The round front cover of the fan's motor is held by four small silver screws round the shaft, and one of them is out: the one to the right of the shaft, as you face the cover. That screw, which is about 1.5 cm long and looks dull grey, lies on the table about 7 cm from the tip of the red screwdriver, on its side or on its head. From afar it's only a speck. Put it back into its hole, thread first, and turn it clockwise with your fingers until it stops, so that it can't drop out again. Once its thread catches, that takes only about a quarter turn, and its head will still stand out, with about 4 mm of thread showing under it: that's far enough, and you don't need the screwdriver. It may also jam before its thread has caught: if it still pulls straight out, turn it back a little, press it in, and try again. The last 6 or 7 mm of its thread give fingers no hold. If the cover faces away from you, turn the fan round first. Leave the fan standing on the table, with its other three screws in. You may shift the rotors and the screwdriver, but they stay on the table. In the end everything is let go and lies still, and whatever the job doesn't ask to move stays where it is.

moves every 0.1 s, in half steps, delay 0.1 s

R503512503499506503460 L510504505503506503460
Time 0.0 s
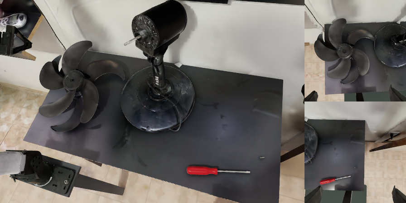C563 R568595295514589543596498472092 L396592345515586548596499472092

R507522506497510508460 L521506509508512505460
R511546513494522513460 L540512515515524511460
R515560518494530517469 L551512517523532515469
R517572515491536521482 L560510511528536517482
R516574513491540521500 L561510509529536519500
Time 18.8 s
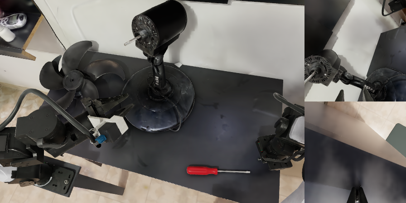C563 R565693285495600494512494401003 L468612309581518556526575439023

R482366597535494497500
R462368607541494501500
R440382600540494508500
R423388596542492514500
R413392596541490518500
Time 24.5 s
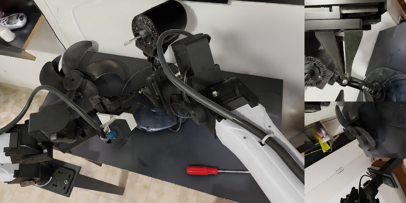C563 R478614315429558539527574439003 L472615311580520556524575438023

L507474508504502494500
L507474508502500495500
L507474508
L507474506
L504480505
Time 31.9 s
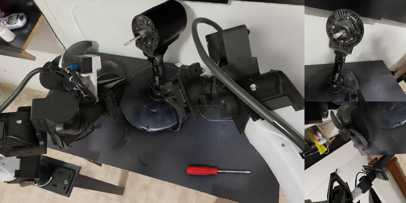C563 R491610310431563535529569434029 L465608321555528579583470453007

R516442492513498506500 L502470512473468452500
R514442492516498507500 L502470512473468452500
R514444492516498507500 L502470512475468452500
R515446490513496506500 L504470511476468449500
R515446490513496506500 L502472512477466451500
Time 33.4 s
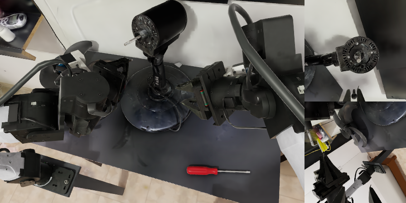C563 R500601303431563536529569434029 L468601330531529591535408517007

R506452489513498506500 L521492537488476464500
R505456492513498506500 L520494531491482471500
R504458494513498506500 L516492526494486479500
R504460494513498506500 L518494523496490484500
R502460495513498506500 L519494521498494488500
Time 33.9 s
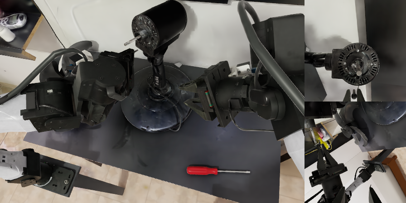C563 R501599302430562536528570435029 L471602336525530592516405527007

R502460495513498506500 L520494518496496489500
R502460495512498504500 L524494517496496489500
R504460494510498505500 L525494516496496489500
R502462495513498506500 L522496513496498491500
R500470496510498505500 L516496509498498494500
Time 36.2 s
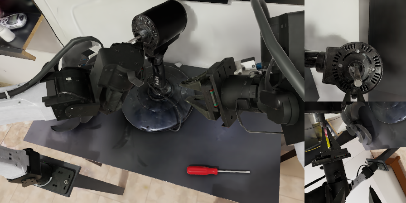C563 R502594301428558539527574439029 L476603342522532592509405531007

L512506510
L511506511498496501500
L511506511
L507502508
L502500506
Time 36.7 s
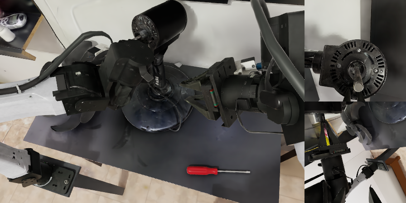C563 R502594301428558539527574439029 L479604344520534592510406532007

hold
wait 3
L503500501
L503500503
L504502505
L505502507
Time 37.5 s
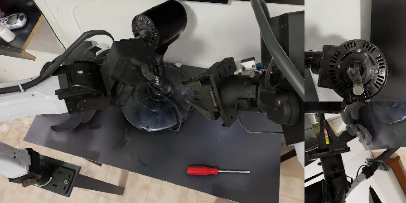C563 R502594301428558539527574439029 L479604345519534592509406532007

L507500506
L507500508
L507500506
L507500508
L507502508
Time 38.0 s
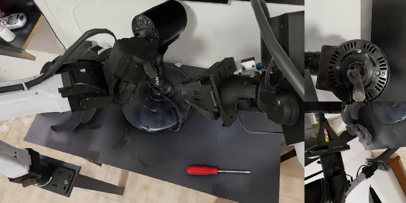C563 R502594301428558539527574439029 L480605346519534592509406533007

L507502508
L506502504
L503502503
hold
hold
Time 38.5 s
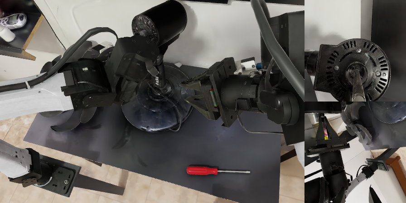C563 R502594301428558539527574439029 L481605347519534592509406533007

hold
hold
hold
hold
hold
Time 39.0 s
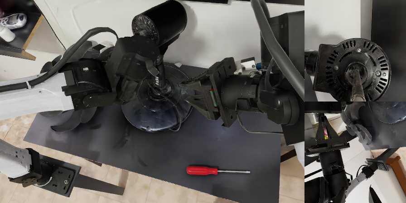C563 R502594301428558539527574439029 L481605347519534592509406532007

L501500504501502504500
L504500505504502505500
L505500507505504509500
L505500509509506512500
L503500507513508518500
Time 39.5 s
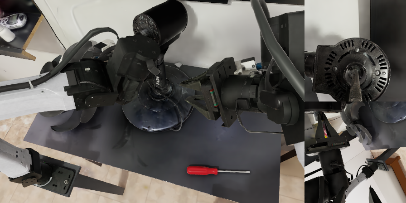C563 R502594301428558539527574439029 L482605348520532592512405530007

L501498508516510524500
L499498509516510526500
L497498510516512526500
L497498510516512526500
L499498509516514526500
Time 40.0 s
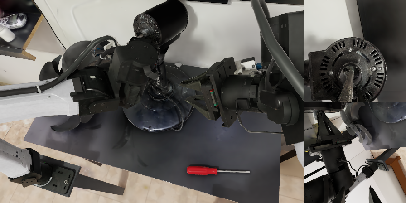C563 R502594301428558539527574439029 L483605348521524595527405518007

L499498509517514528500
L499498509515514528500
L499496509515514528500
L499496509515514528500
L499496509515516528500
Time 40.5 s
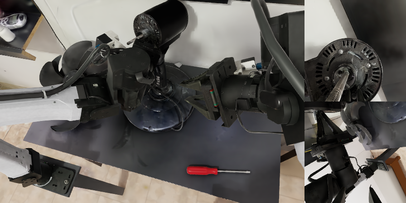C563 R502594301428558539527574439029 L483604348523516596543410505007

L502498510516516530500
L502496510518518530500
L502496510518518530500
L502498510511514524500
L502498510506512517500
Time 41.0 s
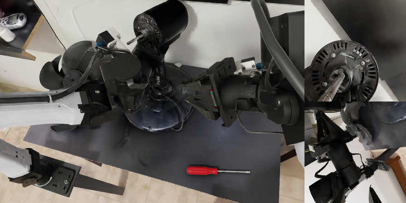C563 R502594301428558539527574439029 L483604349526509596556417492007

L502498510501510508500
L502498510500510504500
L502498510499508503500
L502498510498508501500
L502498510500508500500
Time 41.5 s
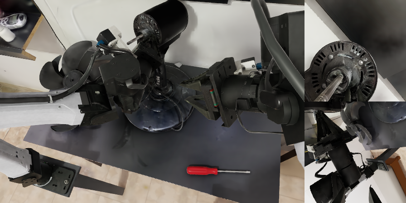C563 R502594301428558539527574439029 L483604349527508596560421490007

L502498510500508500500
L502498510498508501500
L502498510498508501500
L502498510500508500500
L502498510500508500500
L502498510498508501500
L502498510501510502500
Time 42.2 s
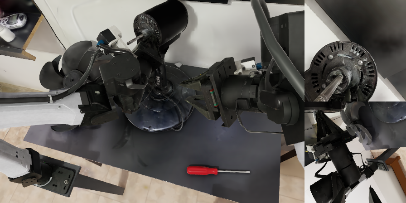C563 R502594301428558539527574439029 L483604349527508596560421490007

L502498510504510505500
L502498510508512510500
L502498510512514515500
L504498509517516521500
L503498507519516527500
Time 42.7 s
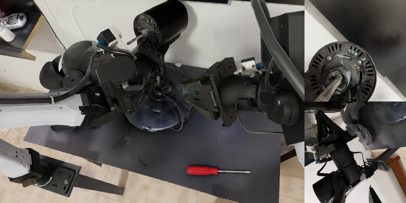C563 R502594301428558539527574439029 L483604349530504595563424484007

L503498507523516532500
L503498507524516534500
L503498507524514536500
L505496507526514535500
L504498505526514535500
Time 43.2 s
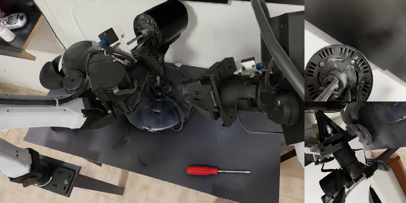C563 R502594301428558539527574439029 L483604349537496593572438469007

L504498505526516535500
L504498505526516535500
L504498505526516535500
L504498505526516535500
L504498505528516534500
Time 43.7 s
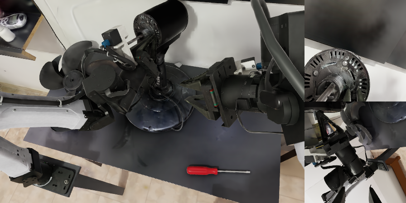C563 R502594301428558539527574439029 L484604348545489589578457455007

L503498503528516534500
L503498503528516534500
L503498503528514534500
L503498503528516534500
L503498503528516534500
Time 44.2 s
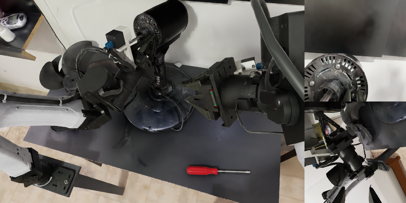C563 R502594301428558539527574439029 L484604348554484583580479444007

L503498501530516533500
L503498501530516533500
L503498501531516535500
L503498501531516535500
L503500501531516535500
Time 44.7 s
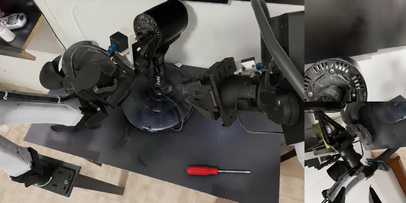C563 R502594301428558539527574439029 L484603348564482575577502436007

L502500499531516535500
L502500499531514535500
L502498499523510527500
L500498500513506518500
L500498500509504512500
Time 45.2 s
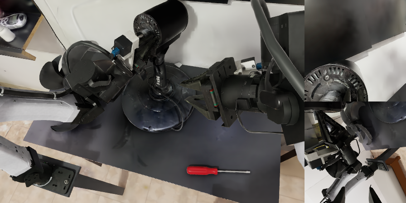C563 R502594301428558539527574439029 L484603348572482567569523432007

L500498500505502509500
L500498500505502507500
L498498501502502506500
L497498499502502506500
L497498497502502506500
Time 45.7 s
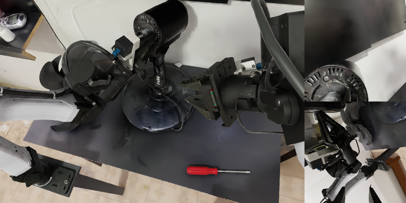C563 R502594301428558539527574439029 L484603348573482566568526432007

L496498495502502506500
L495498493502502506500
L495498493
L496498495
L496498495
L496498495
L496498495
L496498495
L496498495
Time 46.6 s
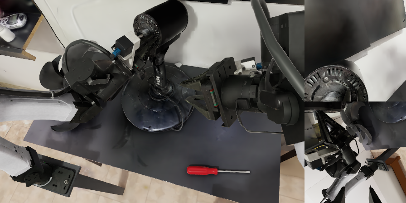C563 R502594301428558539527574439029 L484603348574483565567528431007

L496498495
L496498495
L497500497
hold
hold
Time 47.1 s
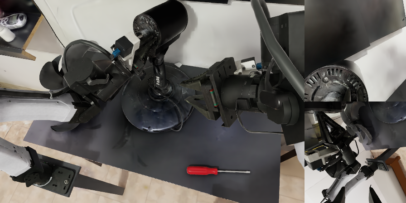C563 R502594301428558539527574439029 L484603348574484565567529431007

hold
hold
L503500501
L501502502499500498514
L503500501499500498506
hold
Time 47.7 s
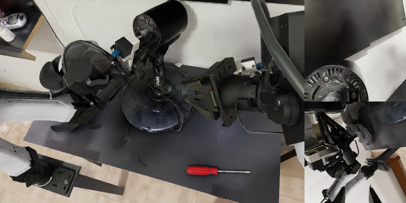C563 R502594301428558539527574439029 L484604348574483565567530431013

L503498503
L503498503
L503498503
L503498503
L503498503
L503498503
L499496496
L495494491
L483488472
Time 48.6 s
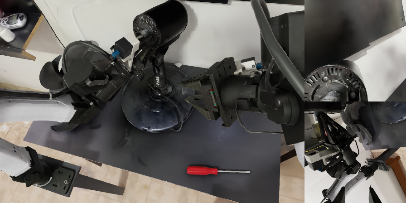C563 R502594301428558539527574439029 L484604347574483565566530431013

L474482454
L469484448
L478492448
L482502460
L485508467496498506500
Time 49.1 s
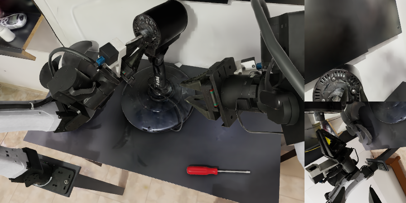C563 R502594301428558539527574439029 L479598340574480564567528431013

L488510475498498507500
L490510478498498505500
L492512479498498507500
L492514479498498507500
L492510479498498507500
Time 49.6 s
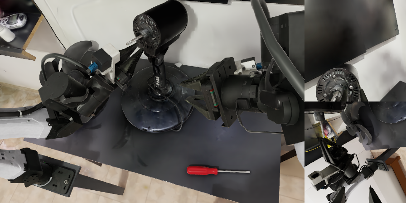C563 R502594301428558539527574439029 L476596335574480565567527431013

L493512481498498507500
L496512484500498506500
L498516490501498508500
L500520494499498509500
L500518496499500509500
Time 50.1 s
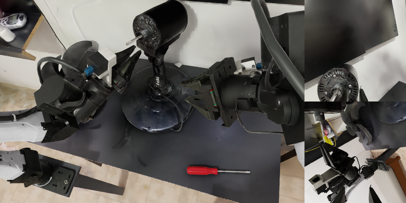C563 R502594301428558539527574439029 L475595333573480565568526432013

L500518494499500509500
L500516494500500506500
L500512496
L501508497
L502504499
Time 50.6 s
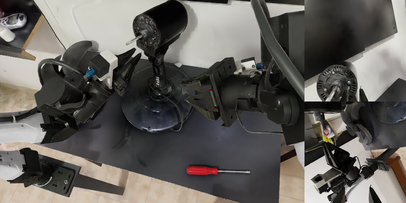C563 R502594301428558539527574439029 L475597332574482565567528432013

hold
hold
hold
hold
hold
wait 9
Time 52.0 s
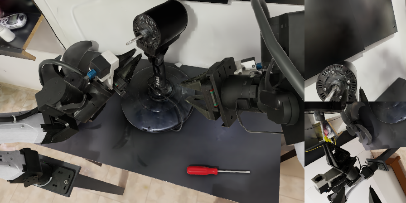C563 R502594301428558539527574439029 L475597332574483565567529432013

hold
hold
hold
hold
hold
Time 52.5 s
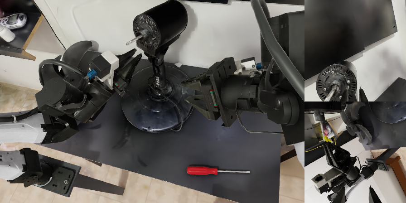C563 R502594301428558539527574439029 L475597332574483565567529432013

done
